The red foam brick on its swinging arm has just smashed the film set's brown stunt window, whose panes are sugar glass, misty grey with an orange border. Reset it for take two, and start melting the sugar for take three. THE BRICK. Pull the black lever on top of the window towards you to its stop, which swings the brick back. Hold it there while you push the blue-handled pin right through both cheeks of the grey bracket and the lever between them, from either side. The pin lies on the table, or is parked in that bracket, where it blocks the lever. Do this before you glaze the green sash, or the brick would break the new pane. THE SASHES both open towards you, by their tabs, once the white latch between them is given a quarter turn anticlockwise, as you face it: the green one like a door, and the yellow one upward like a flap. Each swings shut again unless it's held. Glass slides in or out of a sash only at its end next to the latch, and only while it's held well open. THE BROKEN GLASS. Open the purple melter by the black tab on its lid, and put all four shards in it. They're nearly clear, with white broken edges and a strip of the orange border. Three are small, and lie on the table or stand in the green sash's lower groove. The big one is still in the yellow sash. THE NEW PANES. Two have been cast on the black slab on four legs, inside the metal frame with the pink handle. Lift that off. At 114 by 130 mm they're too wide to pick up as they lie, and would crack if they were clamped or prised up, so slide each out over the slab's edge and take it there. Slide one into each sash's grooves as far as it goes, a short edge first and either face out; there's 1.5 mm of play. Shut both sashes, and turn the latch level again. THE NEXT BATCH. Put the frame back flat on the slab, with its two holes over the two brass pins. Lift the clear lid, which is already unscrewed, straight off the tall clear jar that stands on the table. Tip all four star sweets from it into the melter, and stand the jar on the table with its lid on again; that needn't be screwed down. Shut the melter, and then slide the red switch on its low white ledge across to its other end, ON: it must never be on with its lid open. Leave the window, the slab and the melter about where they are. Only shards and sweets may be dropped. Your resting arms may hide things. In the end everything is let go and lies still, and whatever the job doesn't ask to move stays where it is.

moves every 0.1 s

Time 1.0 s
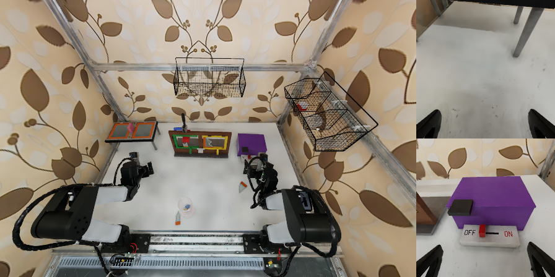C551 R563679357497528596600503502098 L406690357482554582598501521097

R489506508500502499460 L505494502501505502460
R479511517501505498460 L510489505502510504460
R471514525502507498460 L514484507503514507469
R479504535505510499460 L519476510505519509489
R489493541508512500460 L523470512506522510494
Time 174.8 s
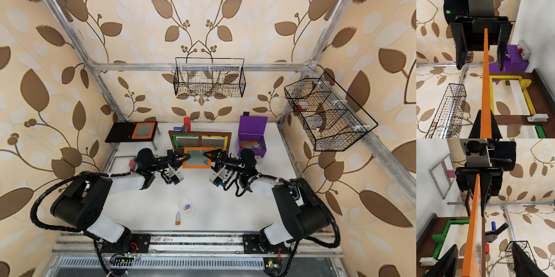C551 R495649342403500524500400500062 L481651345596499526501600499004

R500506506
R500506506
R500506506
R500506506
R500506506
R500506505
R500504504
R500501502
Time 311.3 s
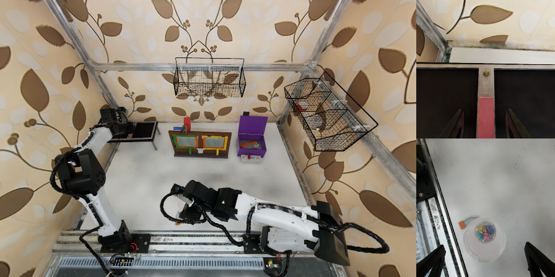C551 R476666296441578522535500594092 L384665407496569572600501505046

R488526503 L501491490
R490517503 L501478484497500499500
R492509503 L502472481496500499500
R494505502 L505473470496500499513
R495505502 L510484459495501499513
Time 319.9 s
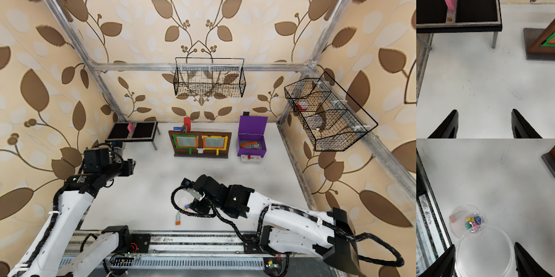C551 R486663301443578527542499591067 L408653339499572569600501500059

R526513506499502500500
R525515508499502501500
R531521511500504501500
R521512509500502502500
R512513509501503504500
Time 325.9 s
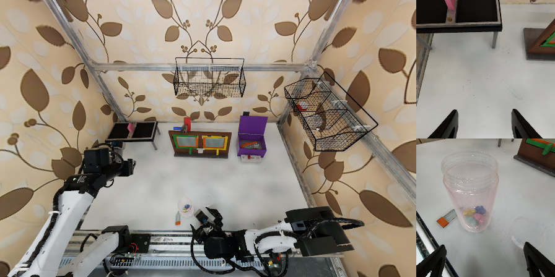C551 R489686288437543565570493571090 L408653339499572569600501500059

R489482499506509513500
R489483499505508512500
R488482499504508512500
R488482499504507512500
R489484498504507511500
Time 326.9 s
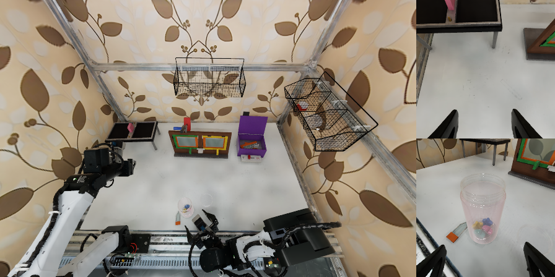C551 R485682286438529573576496565090 L408653339499572569600501500059

R496493501500502504500
R496493501500502504500
R496493501500502503500
R497494501500502503500
R497494501500502502500
R497494501500502502500
R497494501500502502500
R498495501500502502500
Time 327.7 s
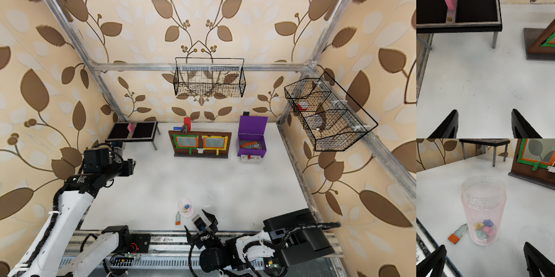C551 R484682286438528573576498565090 L408653339499572569600501500059

R498495501500502502500
R498496501
R499497501
R499497501
R499497501
R499497501
R499497501
R499497501
hold
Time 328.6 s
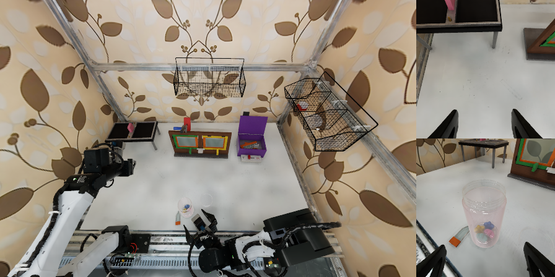C551 R484681286438527574577499564090 L408653339499572569600501500059

hold
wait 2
R494504507
R488508513
R483509517501499501500
R480505517
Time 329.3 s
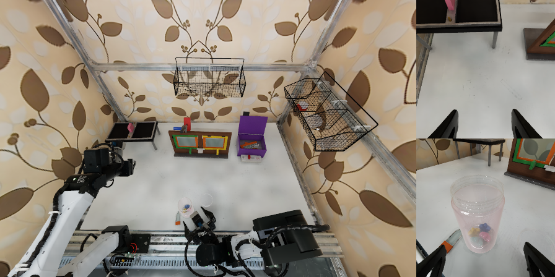C551 R482685290442528576579496561090 L408653339499572569600501500059

R482498509500496503500
R481494506500495504500
R482496506500495503500
R485500508500496501500
R489500505500496500500
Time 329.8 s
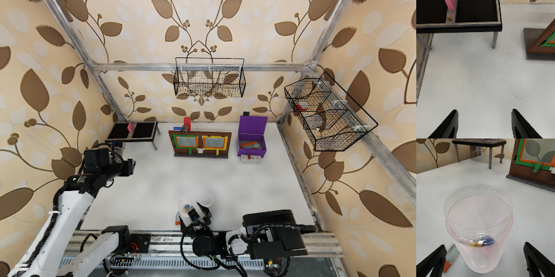C551 R477684295441527576579498561090 L408653339499572569600501500059

R490499503500496501500
R490500503500496501500
R489501505500497500500
R489501506500497500500
R490500505500496500500
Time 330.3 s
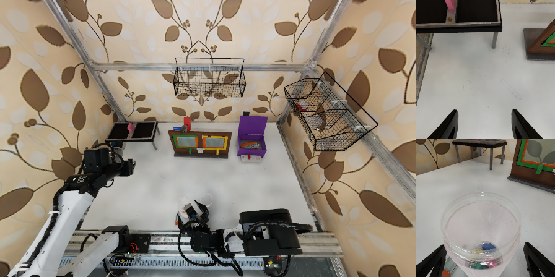C551 R475684297441526576579499562090 L408653339499572569600501500059

R492501503500496500500
R493501501500496500495
R494500499500496500495
R495500499500497501492
R496500500500497501492
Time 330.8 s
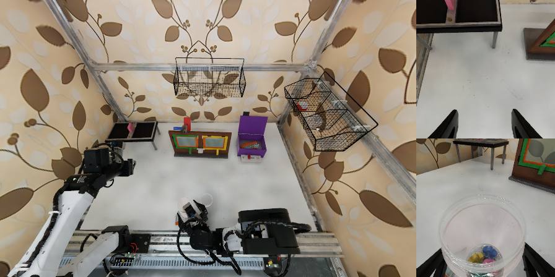C551 R474684298440527576578498562081 L408653339499572569600501500059

R496500500500497501492
R496500500500497500492
R496501499500497500492
R496501499500497500492
R496501499500497500492
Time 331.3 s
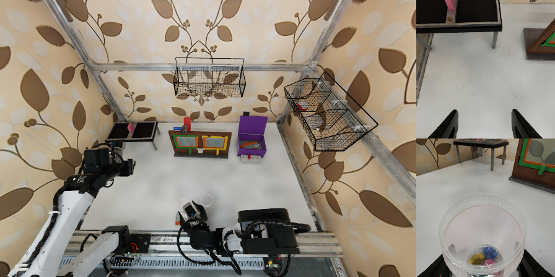C551 R474684298440526576578499562067 L408653339499572569600501500059

R496501499500497500492
R497501499500497500492
R497501500500498500495
R498501500500498500495
R499501500500499500506
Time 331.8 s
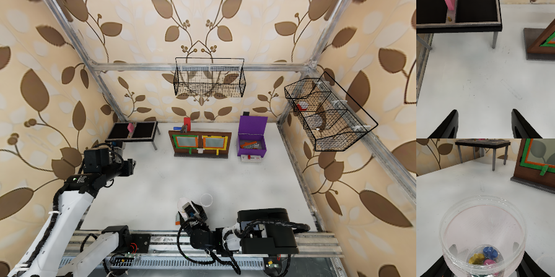C551 R473684298439526575577499563064 L408653339499572569600501500059

hold
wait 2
R499486500
R500471500
R506459504499499500500
R513453508498499502500
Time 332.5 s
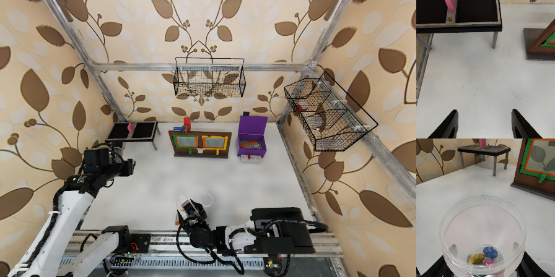C551 R473675298438525574577502564064 L408653339499572569600501500059

R525467515496499500500
R532483518494499498500
R537494520493498496500
R529504511494497495500
R528503510493496496500
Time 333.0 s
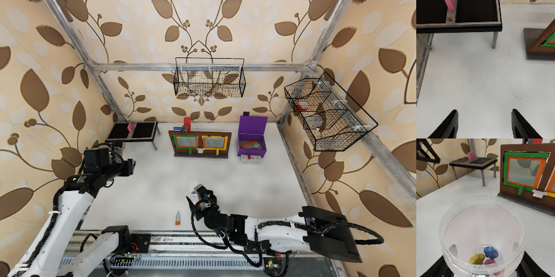C551 R484663307438526574578508562064 L408653339499572569600501500059

R529502511493495498500
R535497515492496499500
R527498510493496500500
R524499506493494499500
R526502508492494498500
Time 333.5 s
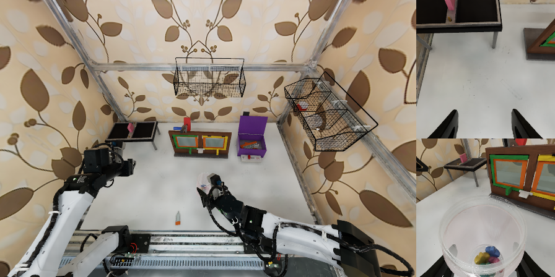C551 R496659315438529573578516561064 L408653339499572569600501500059

R532497512491494499500
R523497507493494500500
R519495504493492500500
R519490506493491501500
R526482512493493503500
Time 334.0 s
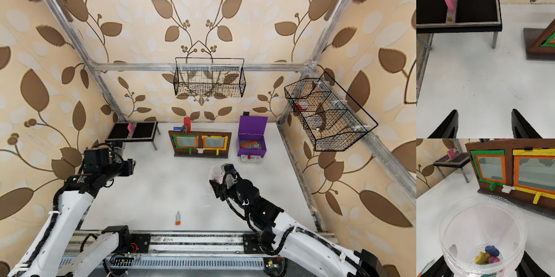C551 R510658324439536571579522557064 L408653339499572569600501500059

R518481506496493504500
R513483503495490504500
R515486504494489504500
R523483512494491504500
R514485506496492504500
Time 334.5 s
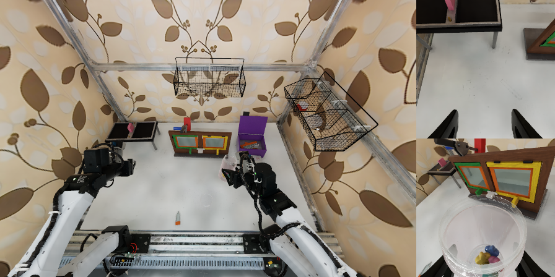C551 R523652333439539569579530553064 L408653339499572569600501500059

R508488506496489504500
R509491511495489505500
R517489521495492505500
R516490525496493505500
R511491525497491506500
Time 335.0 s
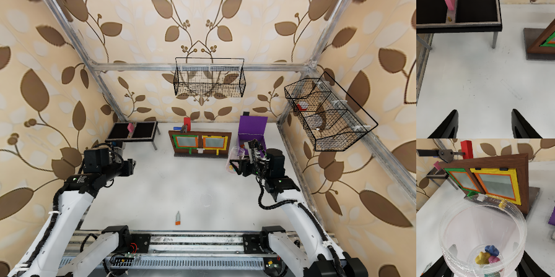C551 R532652343435542563576540551064 L408653339499572569600501500059

R509492528497491506500
R504493518498492505500
R504494518498493504500
R505494521498493505500
R510497531497495505500
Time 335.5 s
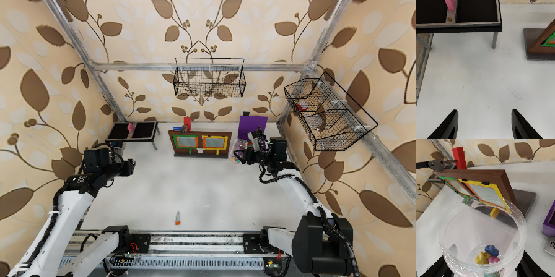C551 R537653356431542559572547551064 L408653339499572569600501500059

R507499523497495504500
R506498521497495505500
R506497524496495505500
R510498532495495506500
R507499522496496505500
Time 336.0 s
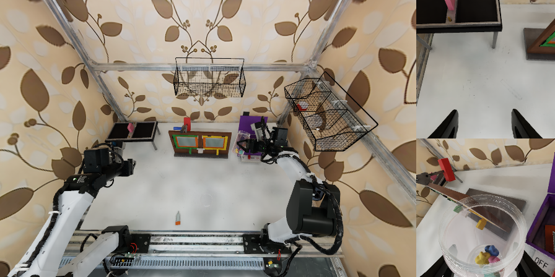C551 R543655371429543556570552549064 L408653339499572569600501500059

R506500520495496505500
R506499522495496505500
R510499531494495506500
R508501522495496505500
R506502516494496505500
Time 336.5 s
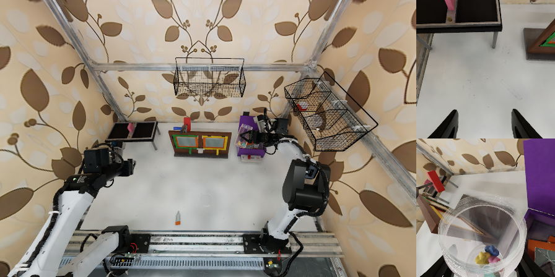C551 R548657384427544553568557546064 L408653339499572569600501500059

R502500511494496506500
R502498514494496506500
R503499511494497506500
R502500507494497505500
R500500504495497505500
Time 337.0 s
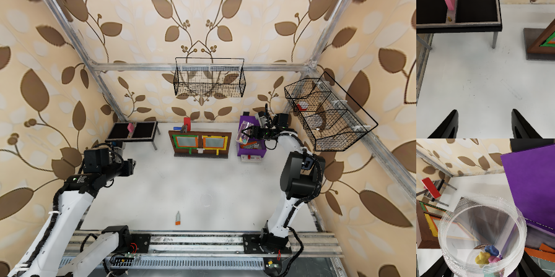C551 R551658391426544550566561543064 L408653339499572569600501500059

R499499503496497505500
R498500501491500508500
R498502500486503512500
R497502497480506515500
R497502496477508517500
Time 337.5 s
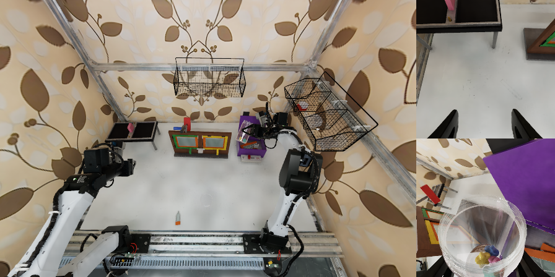C551 R552660394425545549563570533064 L408653339499572569600501500059

R496501495476510518500
R496499495476511519500
R496498495475511519500
R496499495475511519500
R496499495475511519500
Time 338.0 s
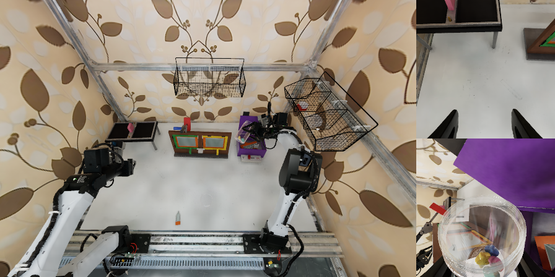C551 R552660394425545549553585503064 L408653339499572569600501500059

R496499495475511519500
R496499495475511519500
R496499495475511518500
R496499495475511518500
R496499495475511519500
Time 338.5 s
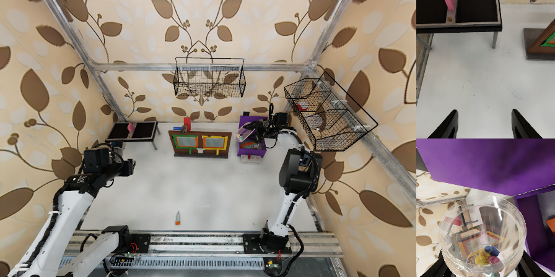C551 R552660394425545549535589473064 L408653339499572569600501500059

R497499495475511519500
R497499495475511519500
R497499495475511518500
R496500495475511518500
R496500495475511518500
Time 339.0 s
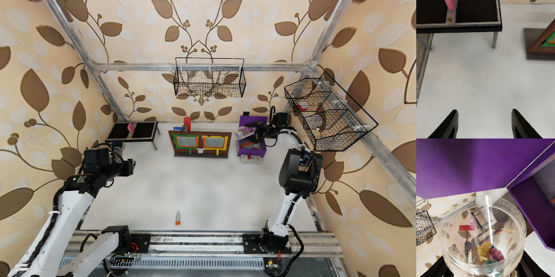C551 R552660394425545549514583445064 L408653339499572569600501500059

R496500495475511518500
R496500496475511519500
R497500496475511519500
R497500496475511518500
R497500496475511518500
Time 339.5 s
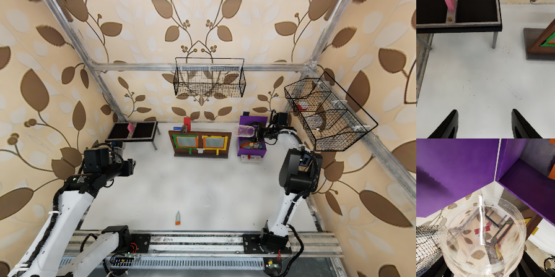C551 R552660394425544549490565425064 L408653339499572569600501500059

R497500496475511518500
R497500496474511518500
R497500496474511518500
R497500496474512518500
R497499496480508514500
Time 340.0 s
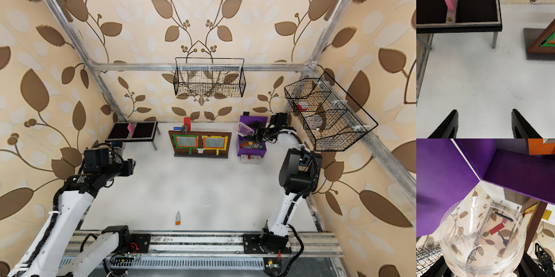C551 R552661394425544548469540414064 L408653339499572569600501500059

R497499496487505510500
R497499496492502507500
R497499496495500505500
R497499496496500504500
R497499496497499504500
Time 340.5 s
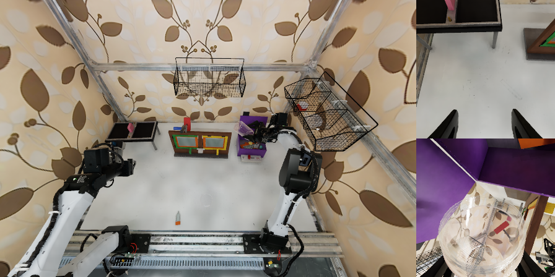C551 R552661394425544548464533413064 L408653339499572569600501500059

R497499496497499504500
R497499496498499504500
R497499496498499504500
R497499496498499503500
R497499495497499503500
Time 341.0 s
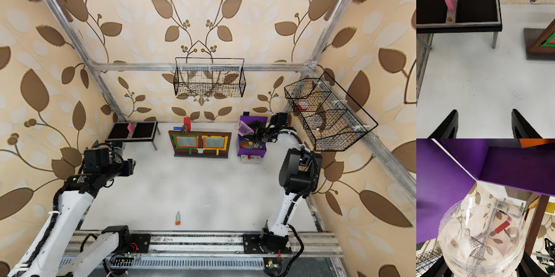C551 R552660394425544549463533413064 L408653339499572569600501500059

R497499495497498503500
R497500495497498503500
R497499495497499503500
R497499495498499503500
R497499495498499503500
R497499495498499503500
R497499495498498503500
R497499495498498503500
R497499495498499503500
R497499495498499503500
R497499495498499503500
R497500495498499503500
R497500495498498503500
R497500495497499503500
R497500495497499503500
R497500495497499503500
R497500495497498503500
R497500495497498503500
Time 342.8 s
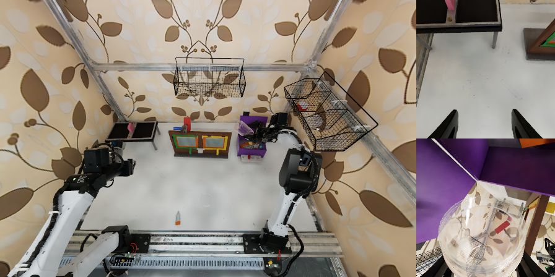C551 R552660394425544548463533413064 L408653339499572569600501500059

R497499495504495499500
R497498495510492495500
R497497495516489492500
R497496495519487490500
R497495495521486489500
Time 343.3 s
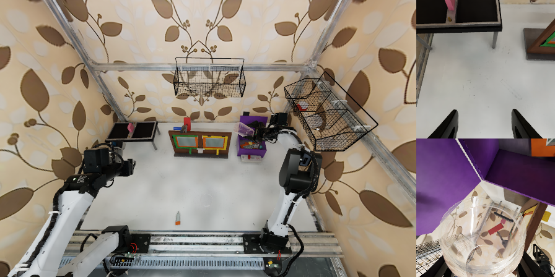C551 R552661394425544548474548416064 L408653339499572569600501500059

R497495496522485488500
R497494496523485488500
R497494496523485488500
R497494495523485488500
R497493496523484488500
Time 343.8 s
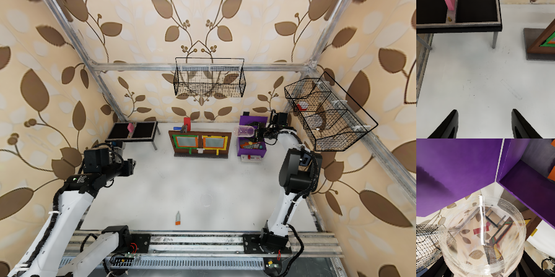C551 R552660394424544548497571430064 L408653339499572569600501500059

R497493496523484488500
R498493496523485487500
R497496495523485488500
R497498495522485488500
R497498495523485487500
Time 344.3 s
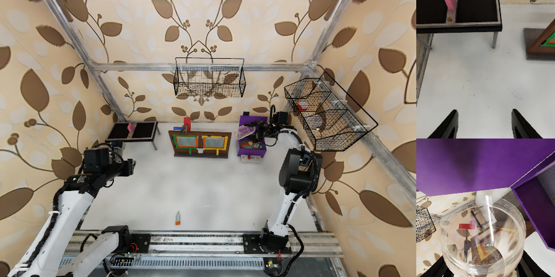C551 R552659394424544548520586453064 L408653339499572569600501500059

R497497495523485487500
R497497495523485487500
R497497495523485488500
R497496494523485488500
R497495494523485487500
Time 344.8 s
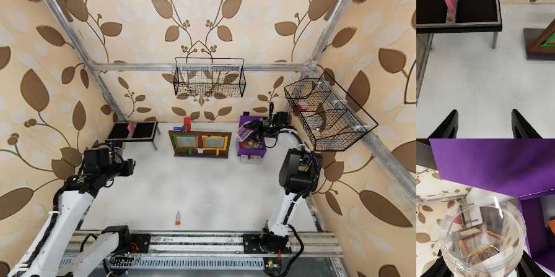C551 R552659394424544548541590482064 L408653339499572569600501500059

R497495494523485487500
R497494494523485487500
R497493494523485487500
R497492494523485488500
R497491495523485488500
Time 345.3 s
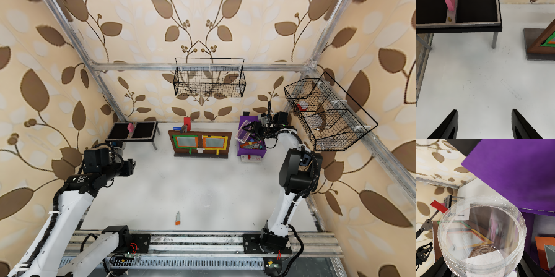C551 R552659394424544548556582514064 L408653339499572569600501500059

R497489495523485487500
R495489491523487487500
R493490488523489487500
R486495476520496487500
R480494466519502486500
